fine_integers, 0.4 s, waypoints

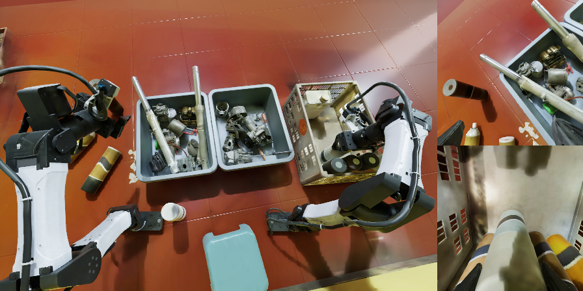R 264 -469 173, 11 2 -99, 11 -99 -1, 56. L 311 312 327, 75 -16 -64, -46 -83 -32, 88. Camera 6 4 818, 37 -2 -93, 1 -100 2
26381,-46878,17296,-31173,-1769,-1721,5640,31139,31162,32682,-26237,8772,-12773,8754

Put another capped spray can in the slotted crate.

24767,-46779,15760,-31062,-1913,-1930,1564,31134,31153,32671,-26245,8775,-12763,8828
